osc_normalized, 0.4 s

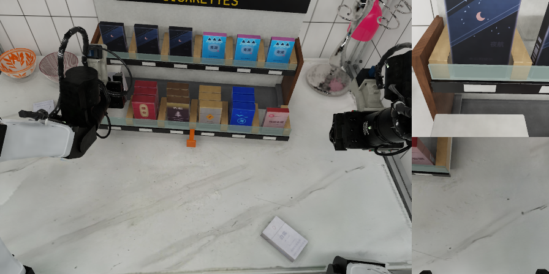R 264 -333 221, 50 -2 -87, -2 -100 1, 70. L 482 178 176, 96 -10 -25, -10 -100 3, 49. Camera -120 3 742, 59 -7 -80, -5 -100 5

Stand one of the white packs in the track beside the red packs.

[0.000, 0.000, 0.000, 0.000, 0.000, 0.000, -0.51, 0.000, 0.000, -0.006, 0.000, 0.000, 0.000, 0.16]
